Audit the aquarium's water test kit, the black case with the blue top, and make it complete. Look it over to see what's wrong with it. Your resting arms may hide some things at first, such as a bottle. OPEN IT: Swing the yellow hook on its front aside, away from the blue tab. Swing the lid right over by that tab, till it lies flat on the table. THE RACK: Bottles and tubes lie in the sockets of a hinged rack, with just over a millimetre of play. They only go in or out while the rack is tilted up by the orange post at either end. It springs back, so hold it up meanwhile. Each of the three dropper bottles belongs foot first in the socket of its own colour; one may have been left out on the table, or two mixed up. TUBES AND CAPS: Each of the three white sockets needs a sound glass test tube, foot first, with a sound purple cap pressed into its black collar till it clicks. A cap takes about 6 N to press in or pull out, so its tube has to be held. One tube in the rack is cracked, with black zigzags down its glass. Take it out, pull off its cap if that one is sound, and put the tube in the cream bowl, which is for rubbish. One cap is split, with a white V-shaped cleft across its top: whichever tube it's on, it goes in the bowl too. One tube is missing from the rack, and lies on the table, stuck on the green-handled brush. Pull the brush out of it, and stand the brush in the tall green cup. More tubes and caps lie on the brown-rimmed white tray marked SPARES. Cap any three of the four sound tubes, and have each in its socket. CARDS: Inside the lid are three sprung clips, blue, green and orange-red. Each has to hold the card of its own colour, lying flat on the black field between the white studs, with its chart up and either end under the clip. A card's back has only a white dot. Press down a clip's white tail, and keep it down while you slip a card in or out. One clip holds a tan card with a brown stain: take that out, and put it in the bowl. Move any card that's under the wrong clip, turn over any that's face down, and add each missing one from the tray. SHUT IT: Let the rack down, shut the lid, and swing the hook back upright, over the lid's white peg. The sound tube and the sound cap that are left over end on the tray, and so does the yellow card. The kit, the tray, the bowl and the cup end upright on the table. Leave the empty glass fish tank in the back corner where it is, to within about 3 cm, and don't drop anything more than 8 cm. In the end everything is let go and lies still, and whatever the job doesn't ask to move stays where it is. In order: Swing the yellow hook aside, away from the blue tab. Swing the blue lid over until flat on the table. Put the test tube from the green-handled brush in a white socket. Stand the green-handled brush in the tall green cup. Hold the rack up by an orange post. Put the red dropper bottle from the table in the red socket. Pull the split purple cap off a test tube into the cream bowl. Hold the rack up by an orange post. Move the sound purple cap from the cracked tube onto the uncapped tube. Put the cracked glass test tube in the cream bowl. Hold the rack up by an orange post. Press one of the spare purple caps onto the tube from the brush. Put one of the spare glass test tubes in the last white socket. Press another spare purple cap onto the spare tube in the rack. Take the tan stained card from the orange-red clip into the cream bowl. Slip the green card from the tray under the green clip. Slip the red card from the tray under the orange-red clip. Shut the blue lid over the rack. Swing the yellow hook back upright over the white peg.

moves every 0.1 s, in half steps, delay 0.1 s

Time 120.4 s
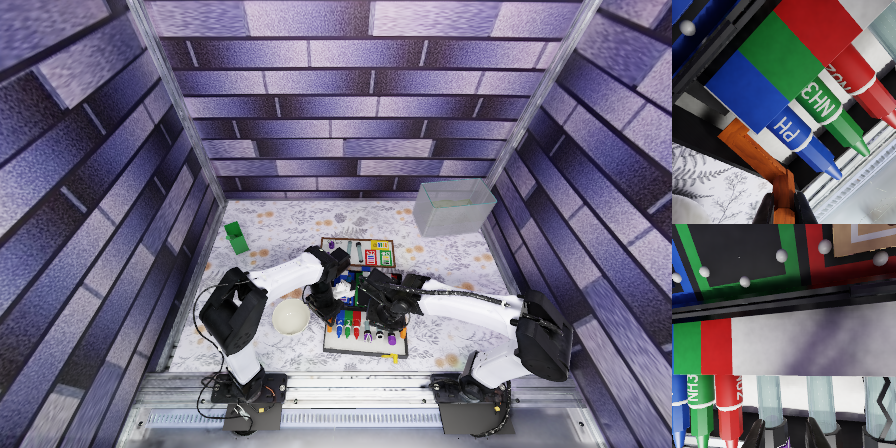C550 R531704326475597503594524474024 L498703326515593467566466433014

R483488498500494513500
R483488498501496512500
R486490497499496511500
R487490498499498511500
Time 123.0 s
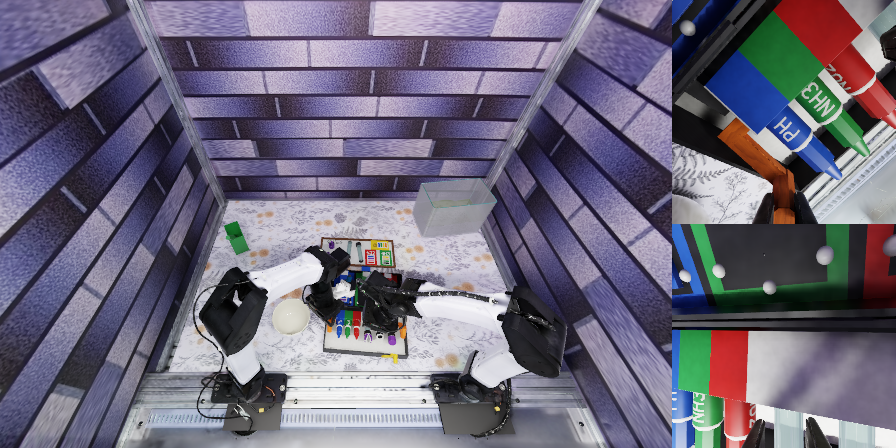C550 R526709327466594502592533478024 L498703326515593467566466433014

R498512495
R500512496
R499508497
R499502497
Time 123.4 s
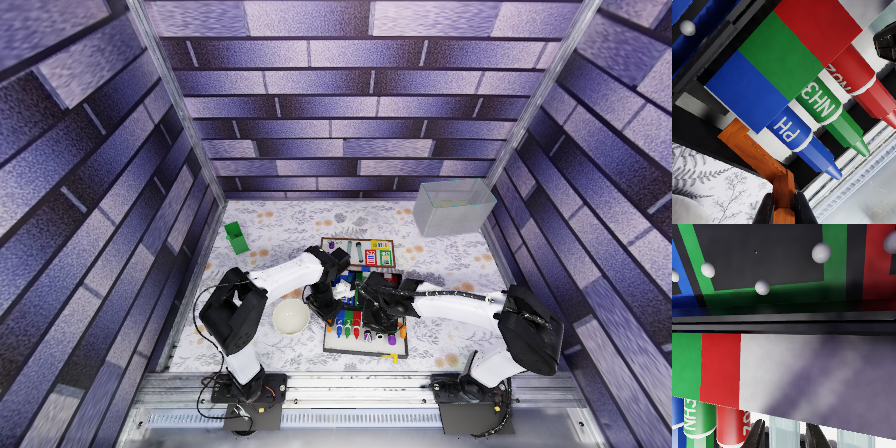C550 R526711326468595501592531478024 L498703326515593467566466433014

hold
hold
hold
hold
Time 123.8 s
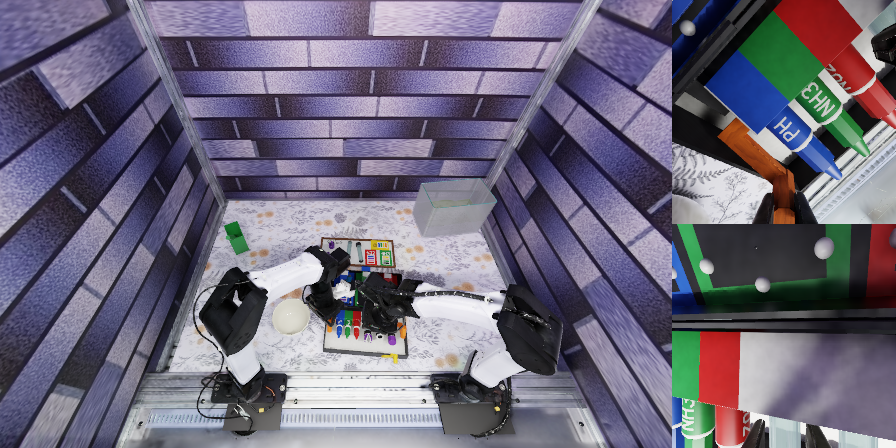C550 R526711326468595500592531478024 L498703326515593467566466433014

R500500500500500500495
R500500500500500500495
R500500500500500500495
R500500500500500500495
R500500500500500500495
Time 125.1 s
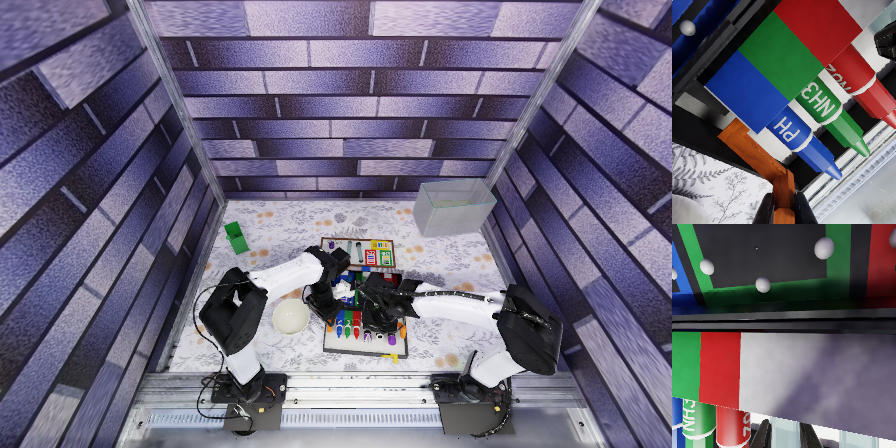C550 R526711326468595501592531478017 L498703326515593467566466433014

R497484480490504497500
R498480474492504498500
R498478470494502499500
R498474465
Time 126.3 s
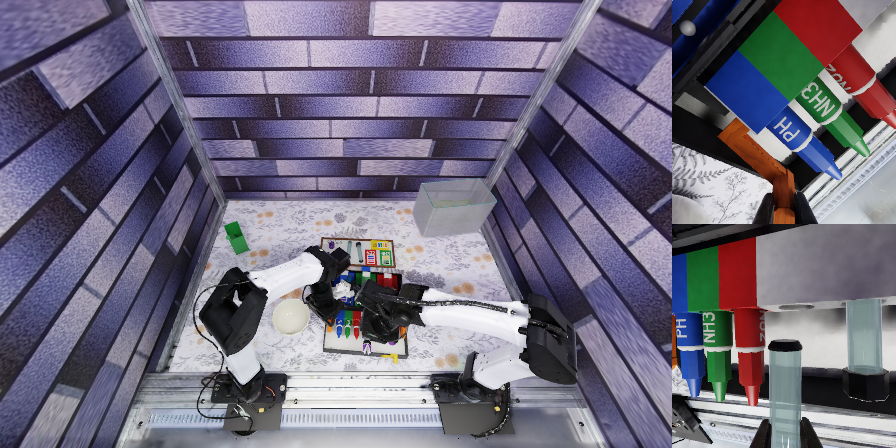C550 R524700316469595498592530475017 L498703326515593467566466433014

R505484498
R502482501
R499482502
R497482501
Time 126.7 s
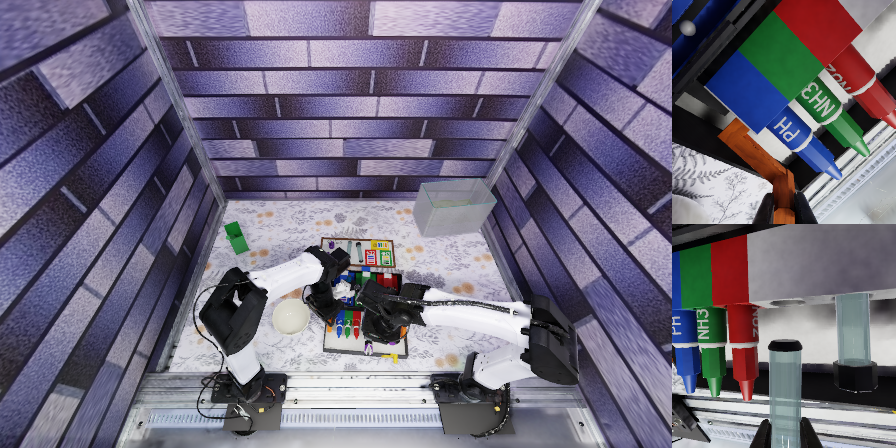C550 R525700315471596497593528474017 L498703326515593467566466433014

R496482503
R496490503
R497496501
hold
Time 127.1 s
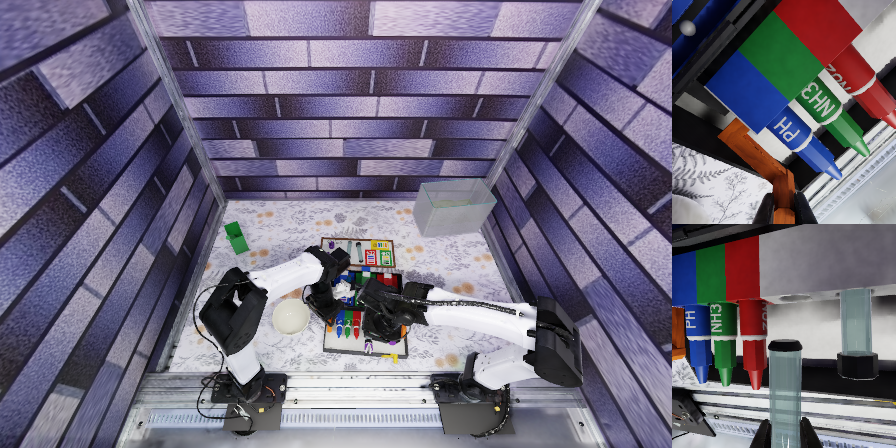C550 R524698315469595498592530475017 L498703326515593467566466433014

hold
R527488500499500497490 L499502497506500501490
R554474501 L500506496512500499490
R576462501 L496508494518500500490
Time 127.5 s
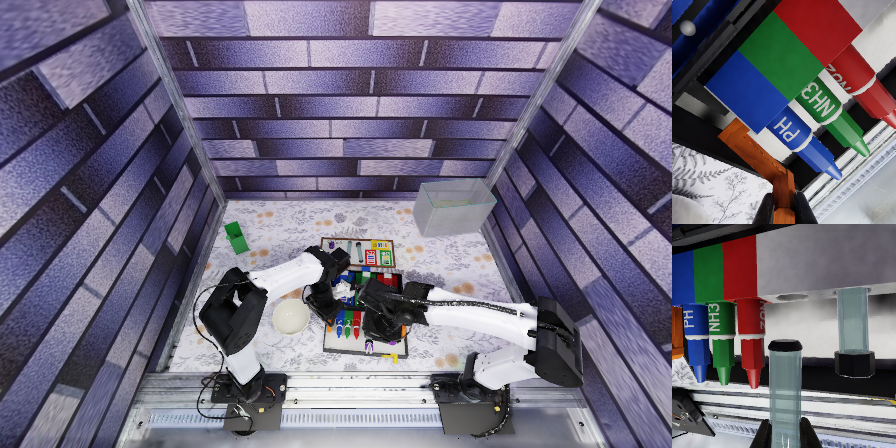C550 R526696315469595498592529474017 L498704326516594469566467432014

R561474500 L497516489530498498490
R542498492498496495490 L498520490542498497490
R522518489495494493490 L497526489549498496490
R516522490495494493490 L498526490551498497490
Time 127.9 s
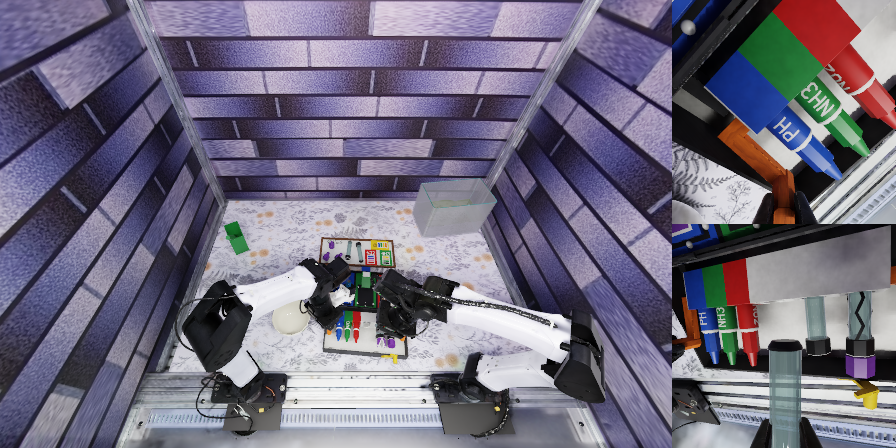C550 R533690316467594500591532473016 L497706324518598487564479426014

R513520493496494494490 L501528494551496497490
R511520492496494494490 L502530496551494497490
R510516494497496496490 L501520503537494499490
R505510498 L499512506522494500490
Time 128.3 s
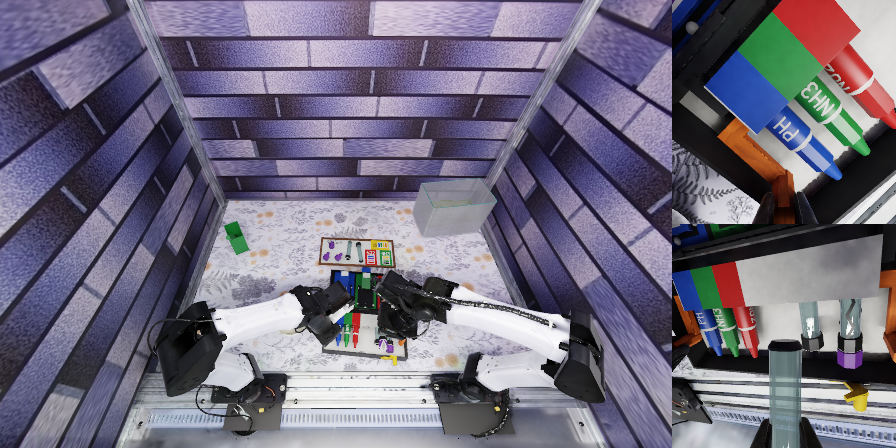C550 R534692315468595498592530475016 L497710321520597511564496423014

R503506499 L500506509511496501514
L500504509508496502513
L500504509508496502511
L490508506504494505500
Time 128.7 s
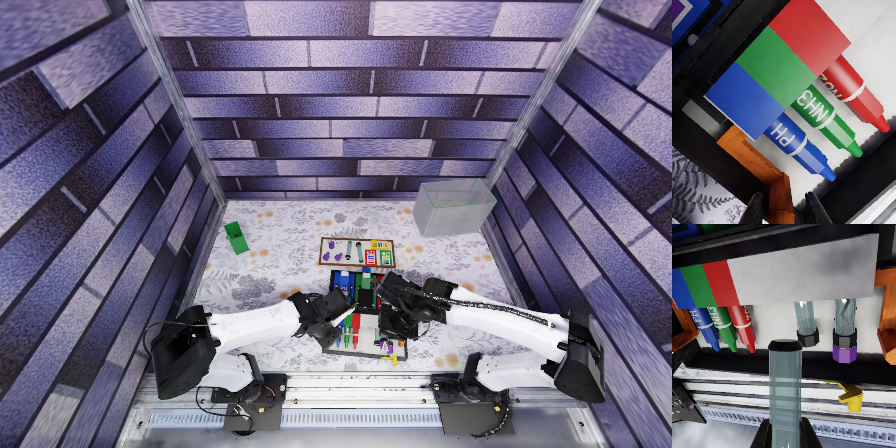C550 R534693315469595497592530475016 L499710321523596514563496422026

L487510504503494508500
L485510503501494507500
L486510502501496507500
L487510498499498506500
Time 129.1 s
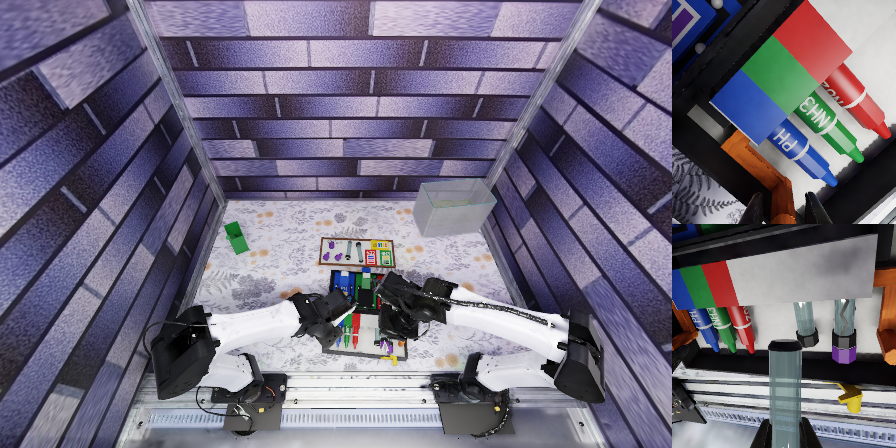C550 R534693315469595497592529475016 L499710322522596516564498423026

L488494496
L490480493
L490470493
L496462495
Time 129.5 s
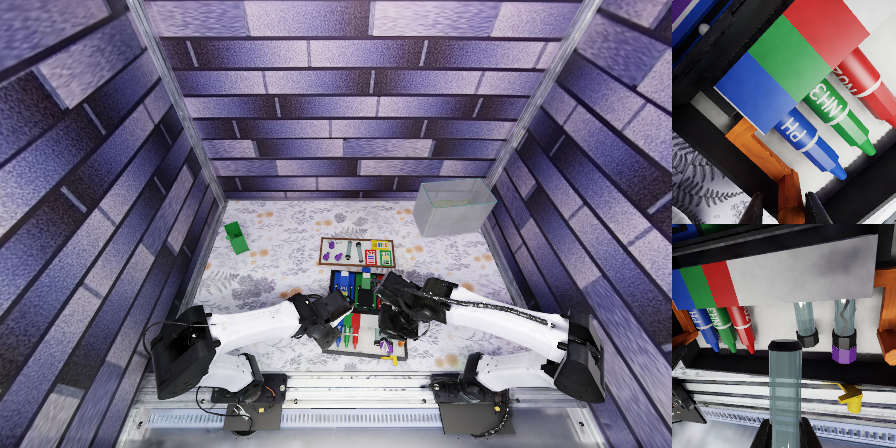C550 R534693315469595497592530475016 L496710321518597515565500424026

L503460499
L504462497
L504466497
L504466497
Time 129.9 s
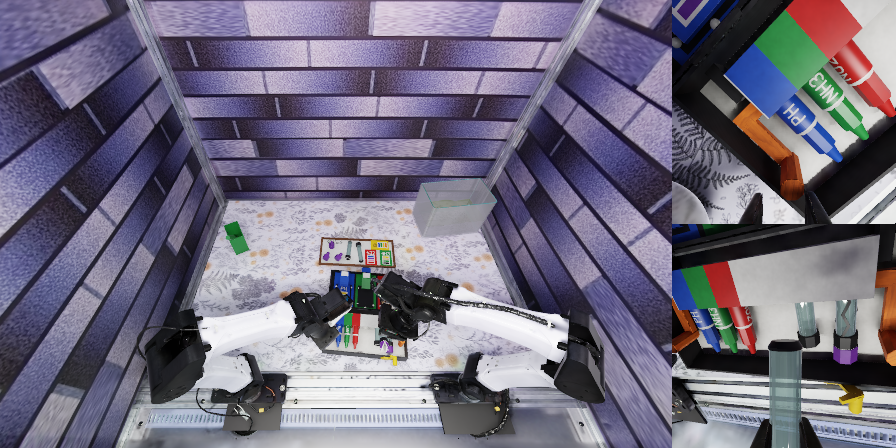C550 R534693315469595497592530475016 L495707321518597515565500424026

L504466500
L504470500
L506476501
L506480501
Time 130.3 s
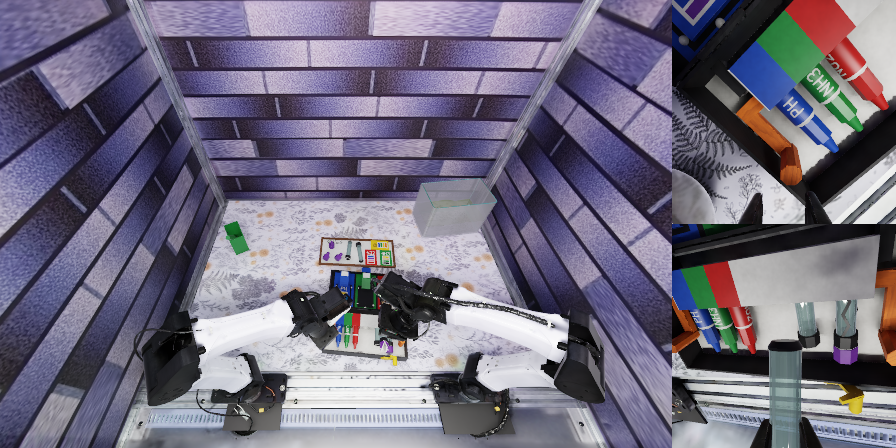C550 R534693315469595497592530475016 L495705320518597515565500424026

L508482502
L510482503
L512482504
L510484503
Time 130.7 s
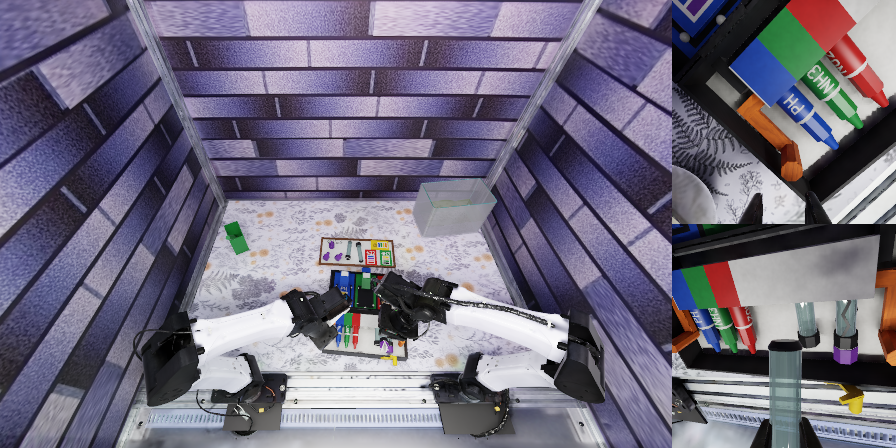C550 R534693315469595497592530475016 L495704320518597515565500424026

L506488501
L503496499
hold
hold
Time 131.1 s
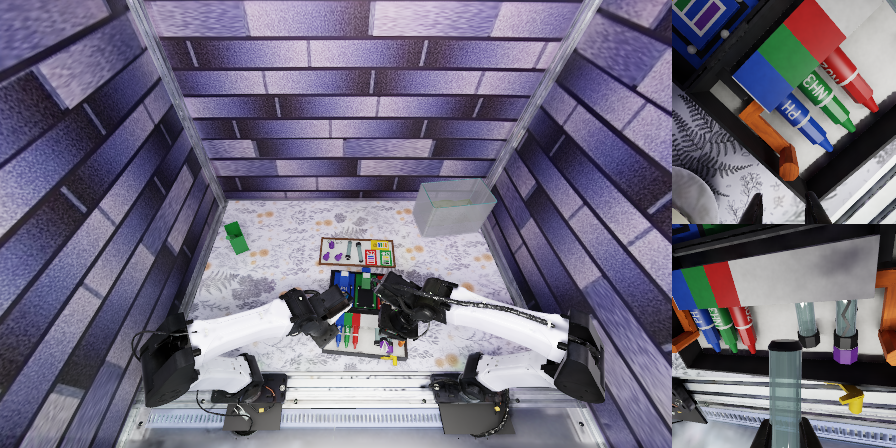C550 R534693315469595497592530475016 L495702321520597516565500424026

hold
R485496521492502498490 L482492482
R472494542483502498490 L465482464
R456484560476502499490 L457470453502500501500
R448474566474498502490 L451472450504496505500
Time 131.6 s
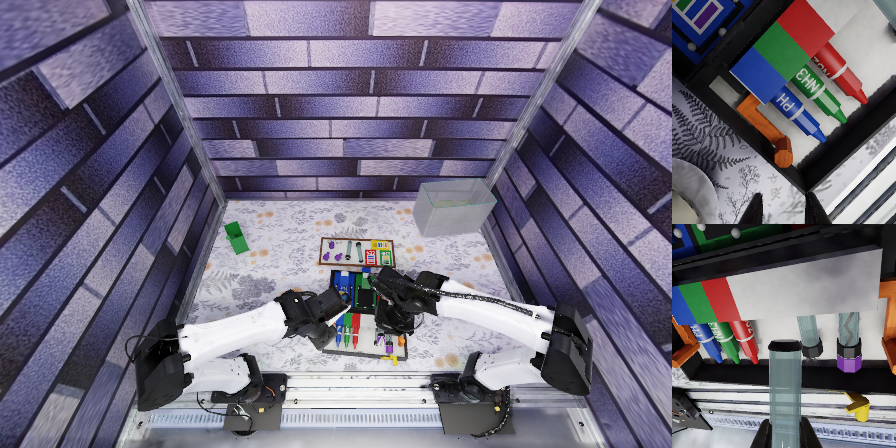C550 R532694320471595493592526470016 L495698318523596517564499423026

R449470559471496503490 L447480455503494511500
R452472554467494503490 L472474479513492514500
R456474551463494501490 L501460503523490512500
R457474548462494499490 L528446521532488507500
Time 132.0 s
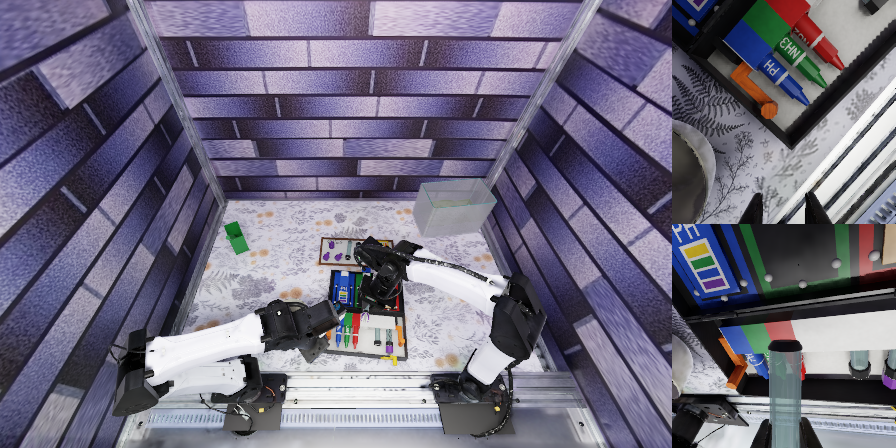C550 R521691336469593481590523464016 L491691311522595522562504421026

R477478519471494499490 L542442533538486506518
R496482491480494499490 L543444538542486506518
R511484470485494499490 L537454537539486507510
R508484475489494499490 L540454541542486506500
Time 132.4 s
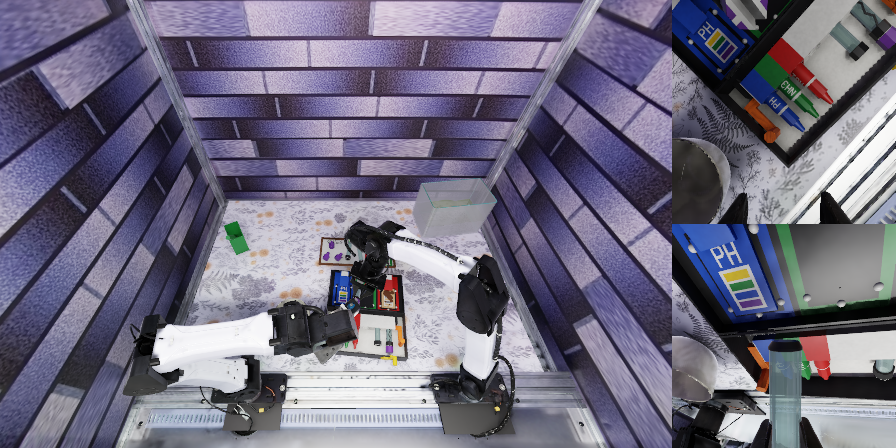C550 R518691341469591472591519462016 L501681313522590538563517424043

R503484481493496501490 L543452542546486506500
R503486486495496502490 L537462537540488505500
R500486491 L537466537543488504500
R498488495 L533470537540488505500
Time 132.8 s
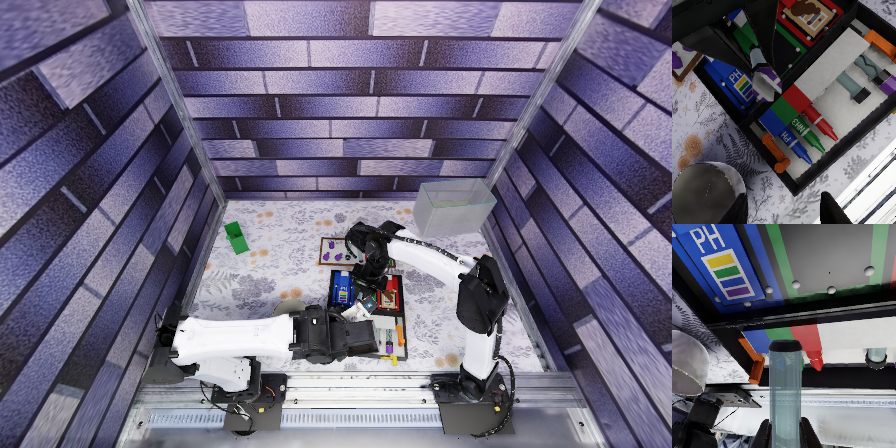C550 R518690339470590468591517462016 L508675316520582554564531430043

R499490497 L535470536540490505500
R498496499 L527478532532492503500
L515492532526492502500
L511502535520494501500
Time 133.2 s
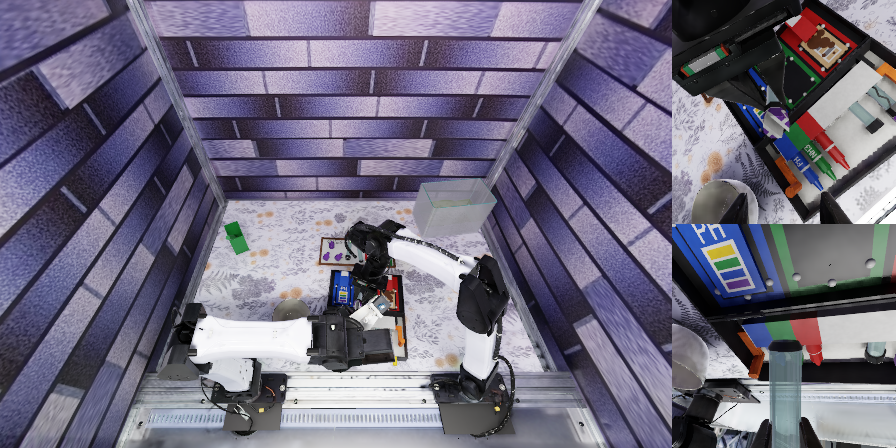C550 R518689338470590468591517463016 L513672319517574565565541436043

L512508533515494501500
L511514531513496502500
L509518531512496504500
L506520532511496505500
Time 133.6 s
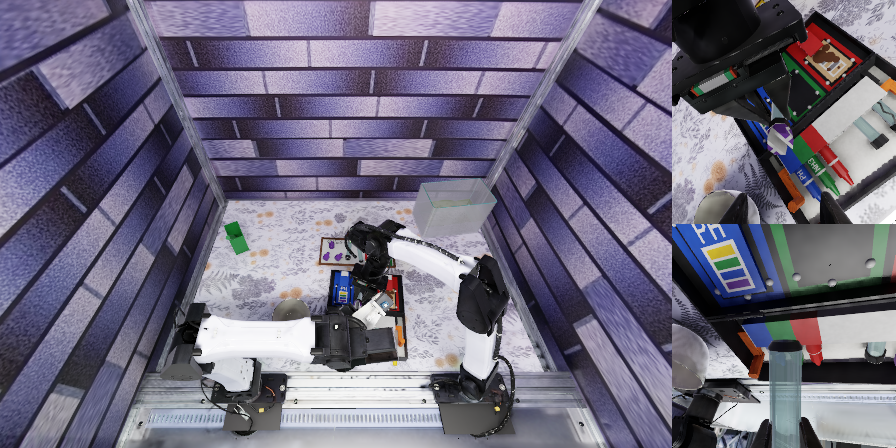C550 R518689338470590468591517463016 L515671321519571567566541438043

L504524531512496508500
L502524530512496508500
L499522524510498507500
L496518521508498506500
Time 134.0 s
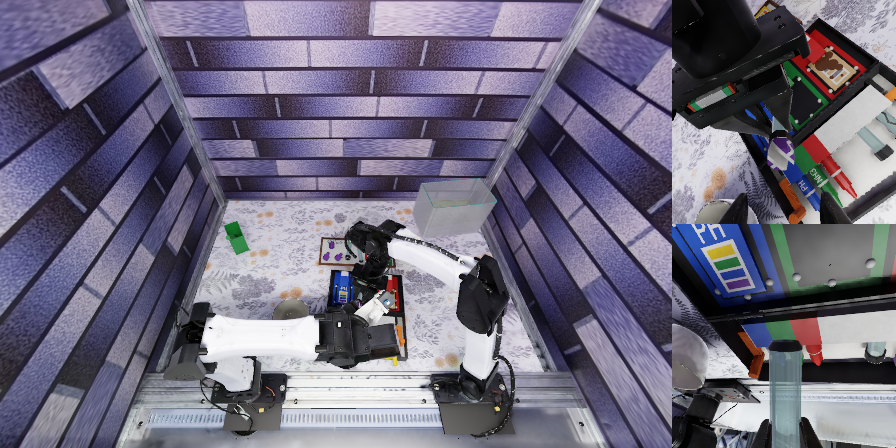C550 R518689338470590468591517463016 L517673323519570569567543439043

L494516517507498508500
L494514517507496508500
L492514516505496507500
L492514516506496505500
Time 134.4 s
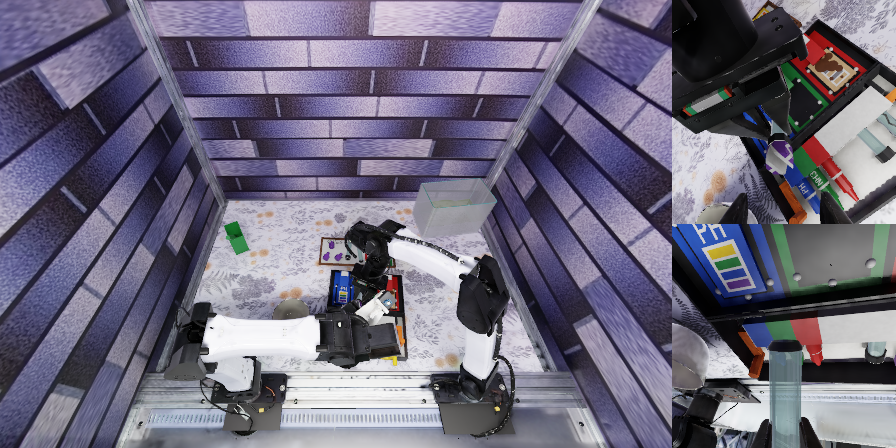C550 R518689339470590468591518463016 L517673324519570569566543439043

L494514512506496505500
L496510507504498505500
L500504504
hold
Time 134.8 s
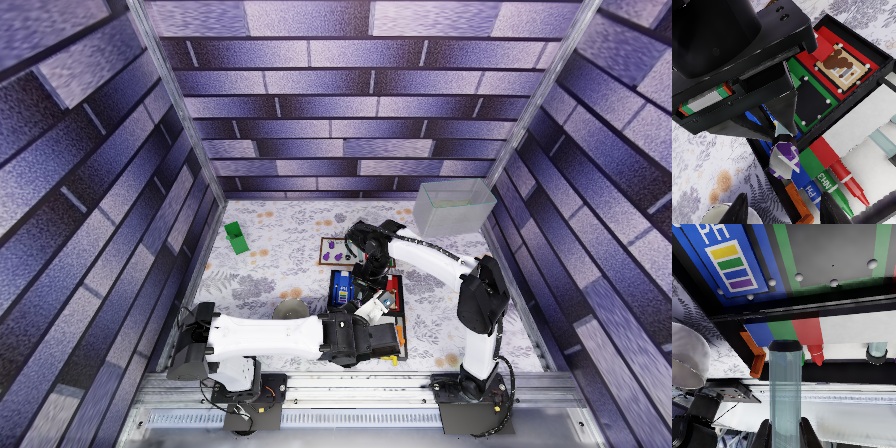C550 R518689339469590468591518463016 L517675325516568571566546441043

hold
hold
hold
L500506504
L501512512497500501500
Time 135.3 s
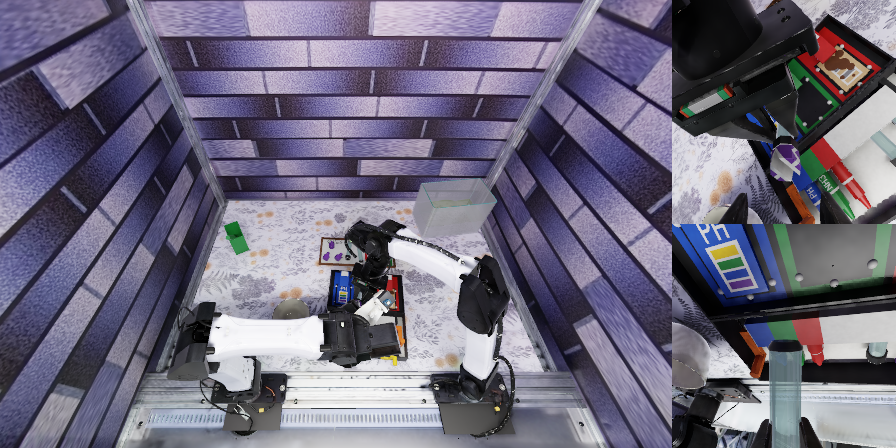C550 R518689339469590468591518463016 L517675326516568572566547441043

L504518518
L508520520
L512522515496502500500
L512520506494502499500
